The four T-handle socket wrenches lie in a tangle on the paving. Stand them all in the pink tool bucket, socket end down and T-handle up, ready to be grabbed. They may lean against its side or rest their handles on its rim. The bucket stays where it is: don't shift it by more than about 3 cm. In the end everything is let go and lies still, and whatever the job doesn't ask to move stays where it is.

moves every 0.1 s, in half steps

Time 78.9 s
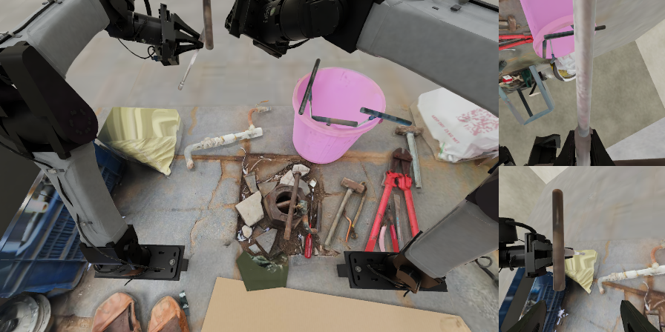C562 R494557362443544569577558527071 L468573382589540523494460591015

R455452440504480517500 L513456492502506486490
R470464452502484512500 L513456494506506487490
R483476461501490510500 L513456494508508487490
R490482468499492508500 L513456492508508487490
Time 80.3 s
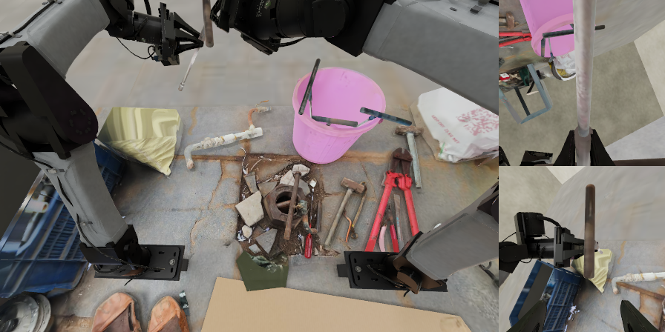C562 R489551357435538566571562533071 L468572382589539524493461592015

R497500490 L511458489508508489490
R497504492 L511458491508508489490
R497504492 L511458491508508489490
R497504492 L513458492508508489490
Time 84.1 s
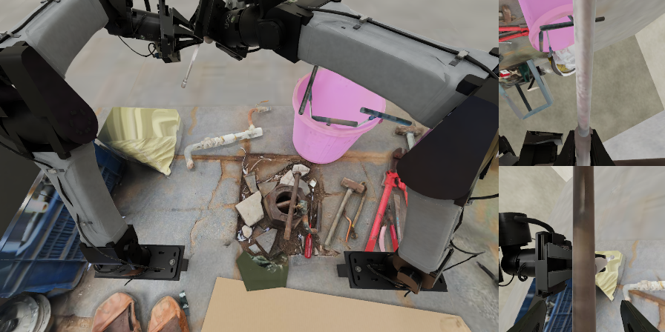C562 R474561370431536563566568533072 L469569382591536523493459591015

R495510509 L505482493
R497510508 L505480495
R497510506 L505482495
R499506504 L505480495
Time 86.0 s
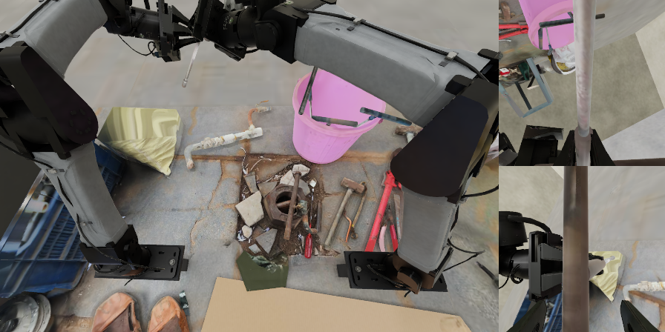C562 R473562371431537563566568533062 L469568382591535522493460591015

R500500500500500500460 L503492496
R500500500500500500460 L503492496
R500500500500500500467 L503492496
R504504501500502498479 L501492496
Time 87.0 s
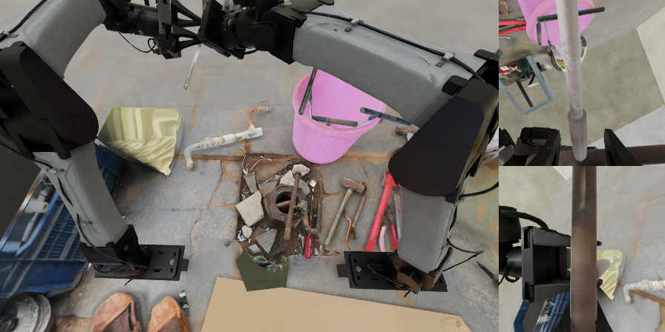C562 R472564371431538562566568532018 L470565381592532521494458591044

R506496501 L496512501
R508488501 L496516501497496504500
R508486501 L496516503497496506500
R506486501 L490516501497496506500
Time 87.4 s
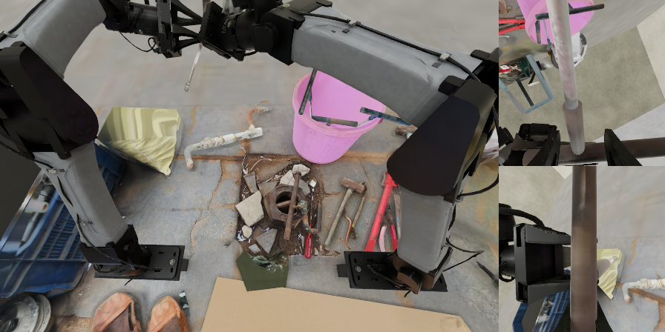C562 R472564371431538562566568532018 L471565381593531521494458590044

R506486501 L484516500497496506500
R508486501 L464508497497496506500
R508484501 L446500497499494506500
R508484499 L409490500507490507500
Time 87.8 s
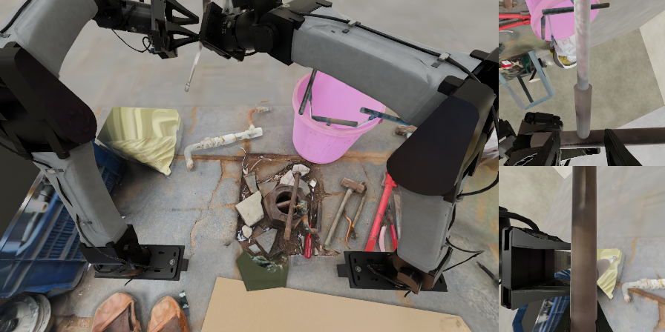C562 R472565371431538562566568532018 L467562378593532519494462592044

R506484501 L383496501507484507500
R514484502 L367496501507478507500
R520482503504504499490 L361498496507476507500
R542476503503508492490 L378494490507476507500
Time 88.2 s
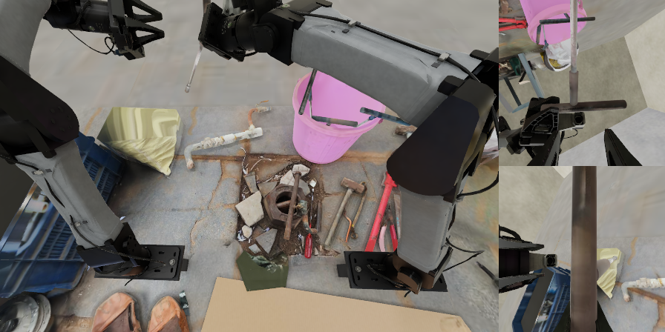C562 R473566371432541561568567531018 L446559377590532530483462591044

R564468506504512488490 L397490489509478509500
R597446513510518483490 L433496485505484509500
R628418521517522480490 L457506488501490506500
R657394518519526476490 L475516493497494506500
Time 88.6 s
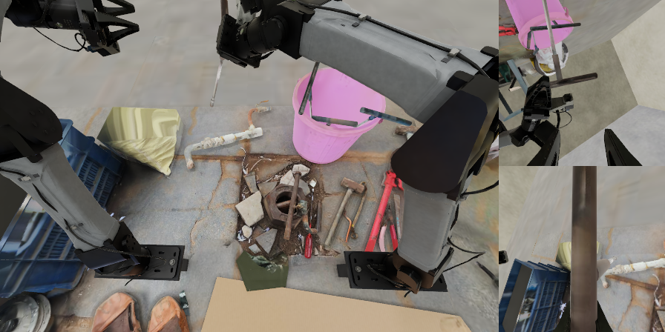C562 R485573372444556561579558520018 L436554375587531539476457587044

R668372514525528475490 L482526498495494505500
R668360512529528476490 L484528500495496505500
R664362509531526476490 L484526500495496505500
R664370507530526474490 L486526500495496505500
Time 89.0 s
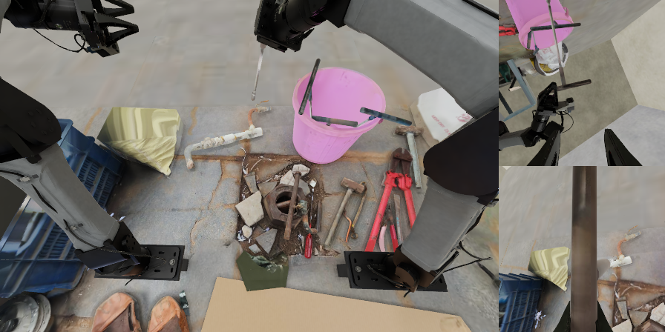C562 R509567375463564568590543509018 L436554375587531539476457587044

R667380506526526471490 L486524500495496505500
R669390502524528471490 L484524500495496505500
R671396500524528471490 L484524500495496505500
R668406492520526472490 L484524500495496505500
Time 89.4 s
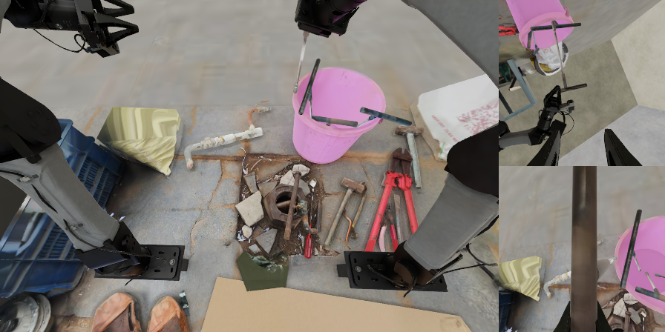C562 R534563377484568572596527496018 L436554374587531538476458587044

R665414487518526474490 L484524502495496505500
R641424482515522478490 L484524502495496505500
R630440481513522479490 L484524502495494505500
R591448482512516485490 L483524504497494506500
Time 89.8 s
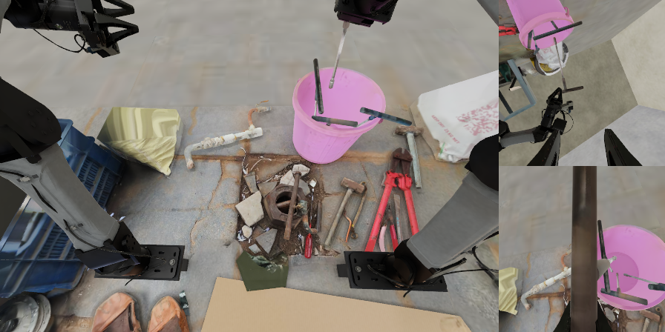C562 R554560377499568573597518485018 L436554375587531539477457587044

R561452478511508489490 L484524502495494505500
R537456477511504491490 L486524500493496505500
R529458478511502493490 L486524500493494505500
R525456479511504495490 L484524500493494505500
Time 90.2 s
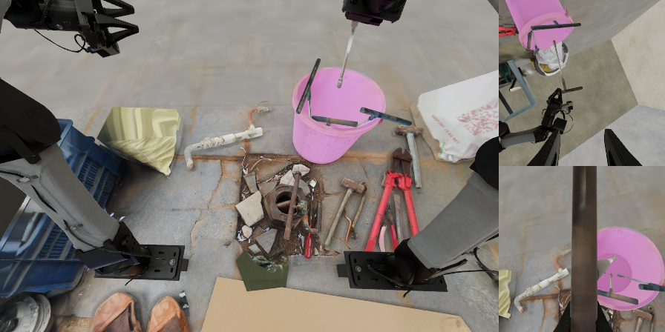C562 R556560377501569573598515484018 L436555375587531539477457587044

R525454479513504496490 L484524502493494505500
R525454479512504498490 L486524500491496505500
R525454479512504498490 L484524500493494505500
R523452481512504498490 L483524504495494505500
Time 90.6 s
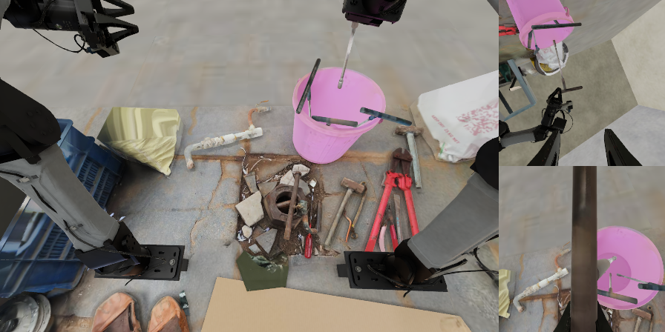C562 R557560377502569573598515484018 L436554374587531539477457587044

R523452481512504498490 L483524504495494505500
R525452481512504498490 L484526500491494505500
R523452481512504498490 L484526500493496505500
R523452481512504498490 L484526502493494505500
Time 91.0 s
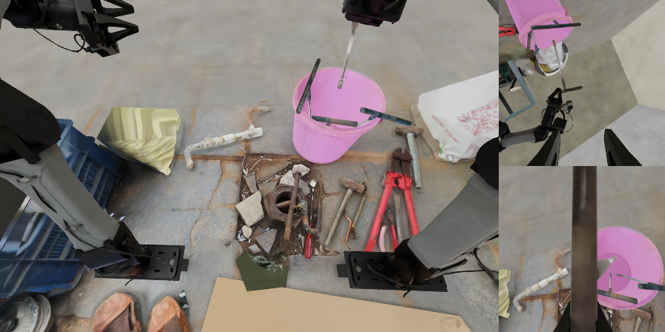C562 R557560377502569573598515484018 L436554374587531539477457587044

R523452481512504498490 L484526502493494505500
R523452481512504498490 L484526502493494505500
R525450481512504498490 L484526502493494505500
R522456483512504498490 L484526502493494505500
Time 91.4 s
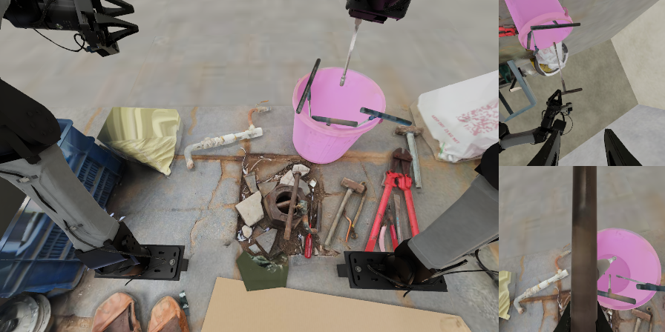C562 R558557376502567574597515483018 L436554374587531539477456587044

R518470488508502497490 L484526502493496505500
R511486493 L484526502493496505500
R508492499 L484526502493494505500
R506492499 L483524506495494505500
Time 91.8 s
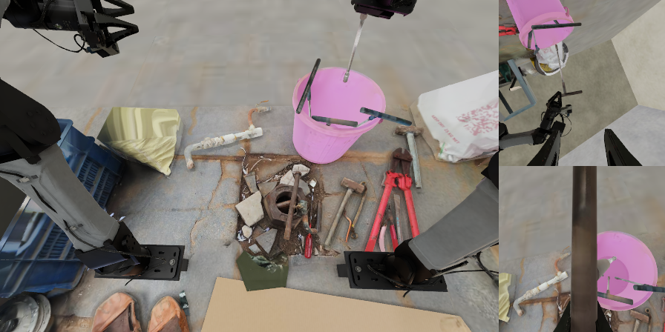C562 R559555375503566575598515483018 L436554374587531539477457587044

R506492499 L483526504495494505500
R506492499 L484526502493494505500
R506492499 L484526502493494505500
R506492499 L484526502491494505500
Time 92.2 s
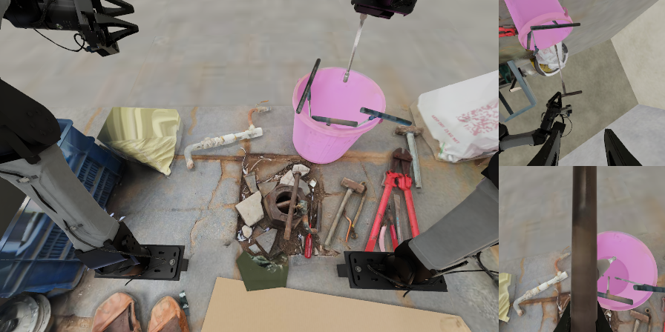C562 R559555375503566575598514483018 L436554375587531539477456587044

R506492499 L484526502491494505500
R506492499 L484526502493494505500
R506492499 L484526502493494505500
R504492499 L484526502491494505500
R502492498 L484526502491494505500
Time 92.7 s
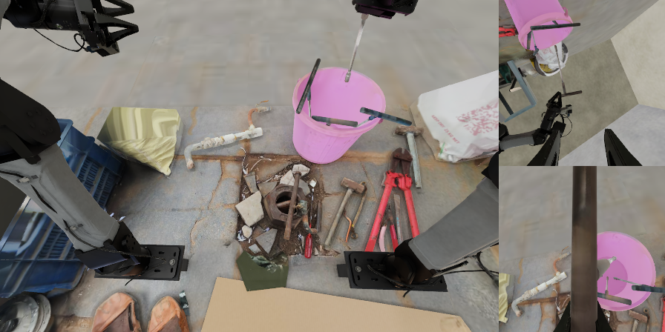C562 R559555375504566575598514483018 L436554375587531539477456587044

R502492498 L484526502493496505500
R502492498 L484526502493494505500
R502492498 L483524504493494505500
R500492498 L483524504495494505500
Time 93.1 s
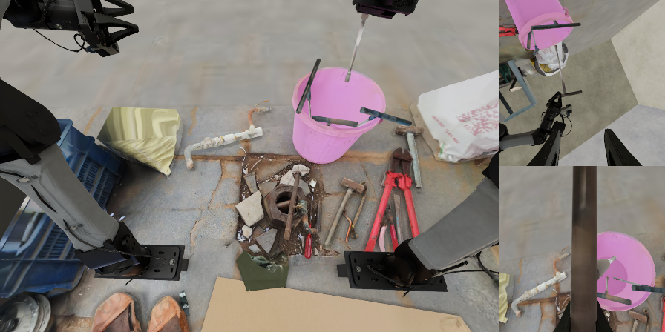C562 R559555375504565575598514483018 L436554374587531539477457587044

R500494498 L484526502493494505500
R500496498 L484526502493494505500
L484526502493494505500
L484526502493496505500
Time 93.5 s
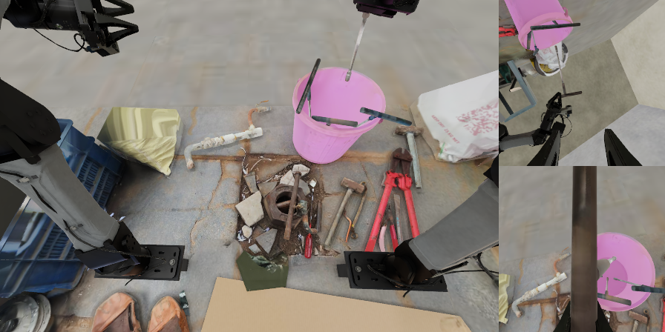C562 R560554375504565576598514483018 L436554374587531539477456587044

L484526502491494505500
L484526502493494505500
L483524504495494505500
L483526504493494505500
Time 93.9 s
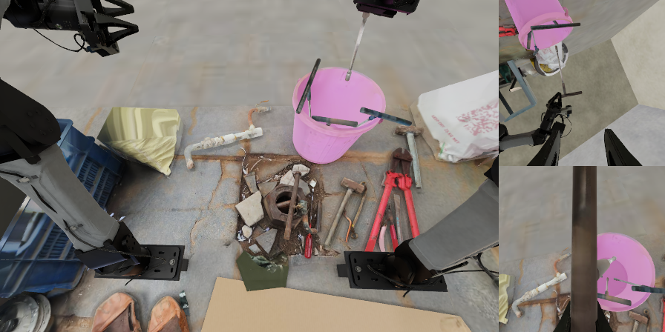C562 R560554374504565576598514483018 L436554374587531539477456587044

L484526502493494505500
L484526502493494505500
L484526502493494505500
R504504503500502502490 L484526502493494505500
R505510507497502504490 L484526502491496505500
R518530518495506509490 L486522502493496505500
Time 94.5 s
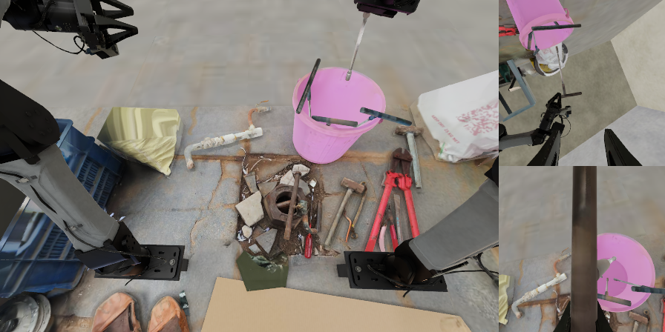C562 R560554375504565576597514483018 L436555374587531539476459588044

R528548530490508515490 L489518505497496506500
R542582546483512522490 L491516507499498506500
R549612559478514529490 L491518505497498506500
R553650571471516537490 L494518503497498506500
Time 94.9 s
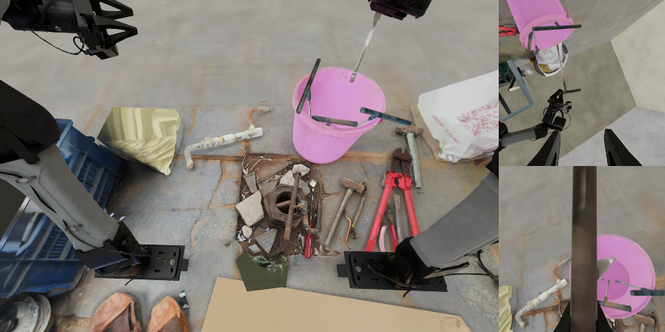C562 R571560381505566575594523474018 L435555374587531539476458588044

R555674572466518542490 L493516505497498506500
R556676566468518544490 L491518505497498506500
R557668560472518547490 L493516505
R558662552476518547490 L493516505
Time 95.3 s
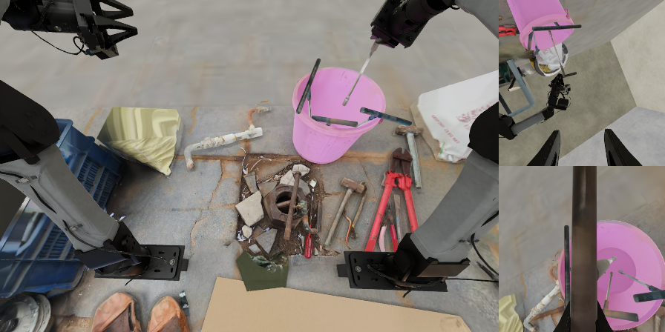C562 R585582391501575566584535458018 L435555374587532539476459588044

R560660548477518549490 L491516505
R562664536477518551490 L491516505
R563666530479518554490 L493516505
R560660518481516552490 L491516505
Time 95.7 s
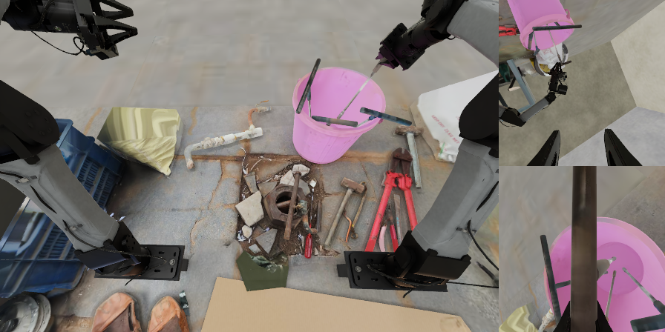C562 R601603398495579561569547445018 L435555374587532539476459588044

R554654507481514552490 L493516505
R537638497482512546490 L491516505
R521622495486508543490 L491516505
R499592494489504535490 L493516505
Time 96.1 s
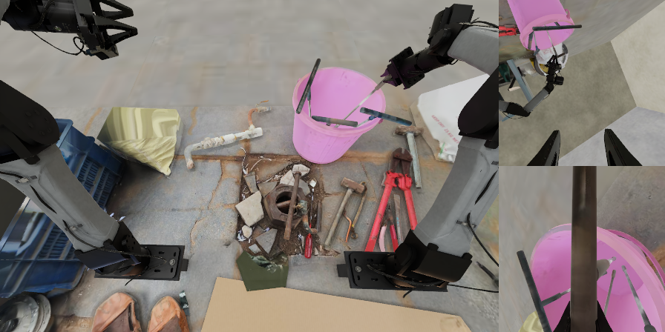C562 R612619398488580558555555436018 L435555374587532539476459588044

R487570494490500529490 L493516505
R478554495491496523490 L491516505
R478548497492496517490 L491516505
R480546497492496515490 L493516505
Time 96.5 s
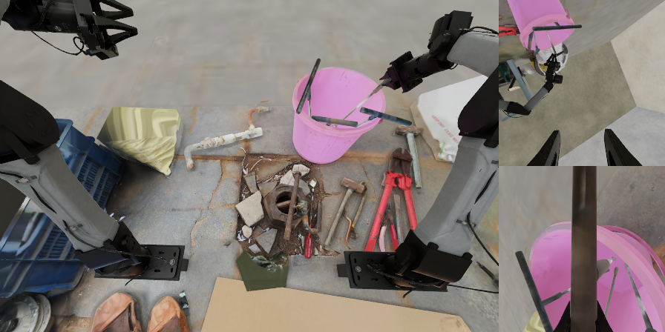C562 R612621398484580558552557436018 L435555374587532539476459588044

R482546498492496515490 L493516505
R482546498492496515490 L491516505
R482546498492496515490 L493516505
R482546498492496513490 L491516505
R484544498492496513490 L491516505
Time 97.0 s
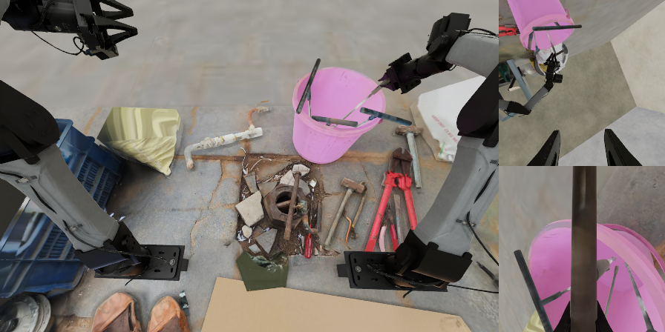C562 R611623398483580557551557435018 L435555374587532539476459588044

R486536498494498511490 L493516505
R488524498497498510490 L493516505
R488520498497498510490 L491516505
R488520498497498510490 L491516505
R490520499497498508490 L491516505
R490520499497498508490 L493516505
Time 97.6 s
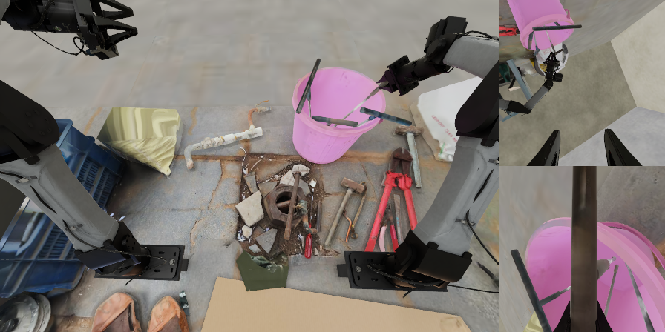C562 R611624398482581556550557435018 L435556374586532539476459588044

R490520499497498508490 L493516505
R490520499497498508490 L493514505
R490520499497498508490 L493514505
R490522499497498508490 L493514505
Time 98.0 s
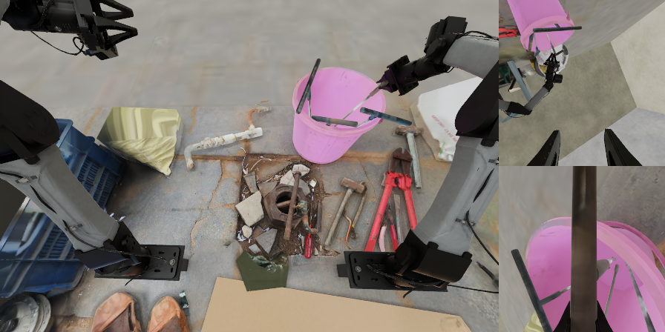C562 R611625398481580556550557435018 L435556374586532539476459588044

R490520499495498507490 L493514505
R494518497495500505490 L493514505
R496512497 L493514505
R496506499 L495512505
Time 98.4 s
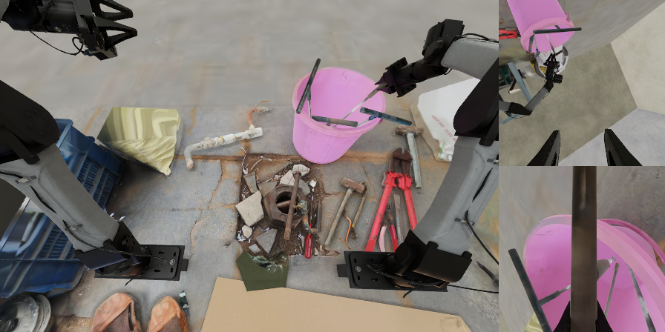C562 R610626398480581556549557435018 L435556374586533539476458588044

R496506499 L497510506
R496506499 L497508504
R496506499 L499508504
R496506499 L499508504
